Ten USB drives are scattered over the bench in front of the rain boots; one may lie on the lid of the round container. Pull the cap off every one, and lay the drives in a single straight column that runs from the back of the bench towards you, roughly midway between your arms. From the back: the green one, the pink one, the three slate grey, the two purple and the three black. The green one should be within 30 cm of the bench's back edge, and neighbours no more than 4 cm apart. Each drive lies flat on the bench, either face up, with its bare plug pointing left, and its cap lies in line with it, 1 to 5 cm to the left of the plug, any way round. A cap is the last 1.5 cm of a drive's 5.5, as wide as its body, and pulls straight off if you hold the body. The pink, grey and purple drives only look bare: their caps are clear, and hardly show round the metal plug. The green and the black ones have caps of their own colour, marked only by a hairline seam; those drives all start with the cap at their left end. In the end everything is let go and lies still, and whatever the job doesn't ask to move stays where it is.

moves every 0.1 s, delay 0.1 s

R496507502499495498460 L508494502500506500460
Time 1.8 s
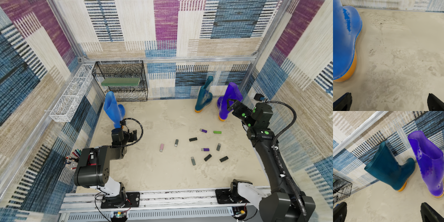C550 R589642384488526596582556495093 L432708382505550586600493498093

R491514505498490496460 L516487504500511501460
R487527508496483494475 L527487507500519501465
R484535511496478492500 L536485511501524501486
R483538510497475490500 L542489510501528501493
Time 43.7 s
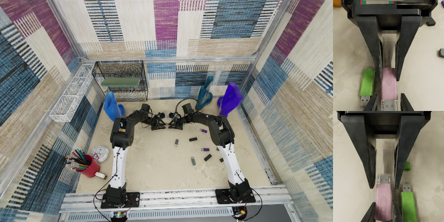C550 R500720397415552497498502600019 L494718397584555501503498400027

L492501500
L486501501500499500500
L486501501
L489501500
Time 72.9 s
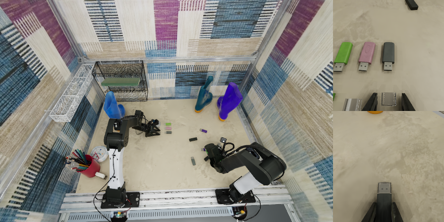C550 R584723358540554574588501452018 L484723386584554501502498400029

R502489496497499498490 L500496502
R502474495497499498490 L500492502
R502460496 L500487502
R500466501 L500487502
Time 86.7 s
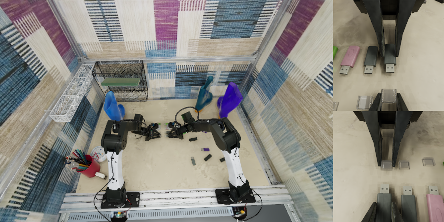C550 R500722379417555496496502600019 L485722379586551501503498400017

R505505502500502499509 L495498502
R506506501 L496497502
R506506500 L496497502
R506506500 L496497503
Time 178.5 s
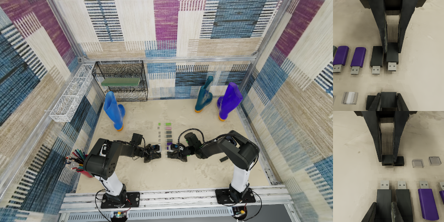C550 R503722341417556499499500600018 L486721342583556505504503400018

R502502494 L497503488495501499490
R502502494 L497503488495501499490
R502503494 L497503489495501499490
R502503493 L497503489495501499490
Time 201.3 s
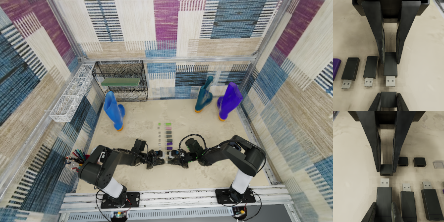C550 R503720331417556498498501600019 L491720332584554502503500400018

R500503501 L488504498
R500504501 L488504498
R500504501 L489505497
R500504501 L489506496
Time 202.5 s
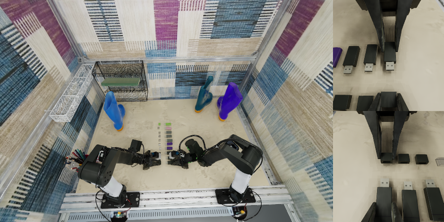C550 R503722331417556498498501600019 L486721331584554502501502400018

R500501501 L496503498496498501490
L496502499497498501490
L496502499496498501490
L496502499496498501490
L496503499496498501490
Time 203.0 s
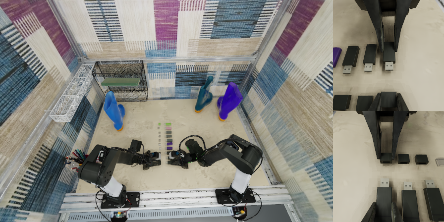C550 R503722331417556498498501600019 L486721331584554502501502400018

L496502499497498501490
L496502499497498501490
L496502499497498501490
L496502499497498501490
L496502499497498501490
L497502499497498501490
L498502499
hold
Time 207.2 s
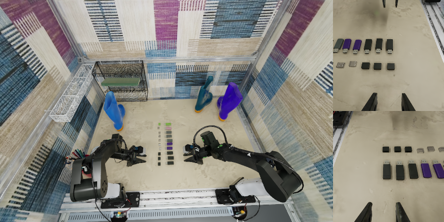C550 R522706332418558498499502600030 L466703331583556503503500400029

R498488501501499503500 L501496501
R498488500501498503500 L501496501
R498488500501498503500 L501495501
R498487500501498503500 L501495501
R497488500501498503500 L501495501
R497487500501498503500 L501495501
R497487500501498503500 L501495501
R498487501501499503500 L501496500
R498487501501499503500 L501497499
R497487501501499503500
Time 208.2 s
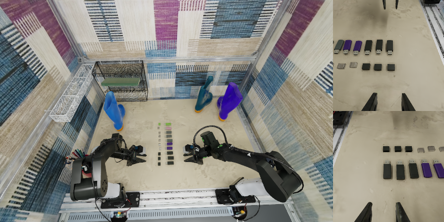C550 R522706332418558498499503600030 L466702331583555502503499400029

R497487501501498503500
R498487501501499503500
R498487501501499503500
R497487501501499503500
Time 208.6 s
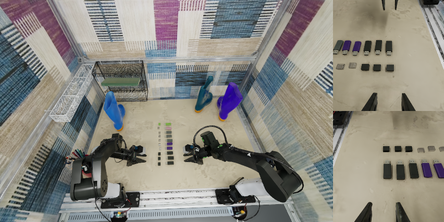C550 R522706332418558498499503600030 L467702331584555502503499400029

R497487501501499503500
R498487501501499503500
R498487502501499503500
R498487501501499503500
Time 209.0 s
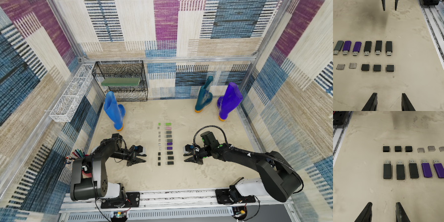C550 R522706332418558498499503600030 L467702331584554502503499400029

R497487501501499503500
R497487501501499503500
R498487501501499503500
R498487502501499503500
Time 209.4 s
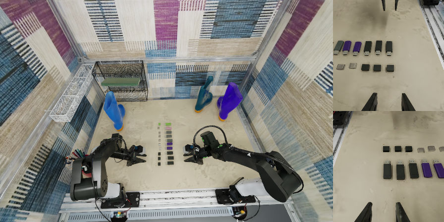C550 R522706332418558498499503600030 L467702331584554502503499400029

R498487501501499503500
R497487501501499503500
R497487501501498503500
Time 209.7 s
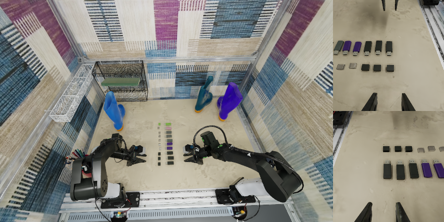C550 R522706332418558498499503600030 L467702331584554502503499400029

R498487501501499503500
R498487502501499503500
done
